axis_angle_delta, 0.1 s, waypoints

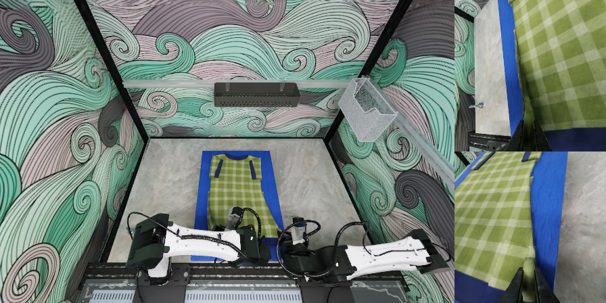R 122 -147 121, 77 35 -53, 24 -93 -28, 11. L 121 96 167, 64 35 -69, -16 -81 -56, 11. Camera -135 57 899, 65 0 -76, 0 -100 0

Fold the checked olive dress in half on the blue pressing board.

right position: -0.3 0.5 -0.2; rotation: 0.74 0.44 0.52 1.2; gripper: 0.0
left position: 0.6 -1.5 0.5; rotation: -0.35 -0.90 0.27 7.2; gripper: 0.0
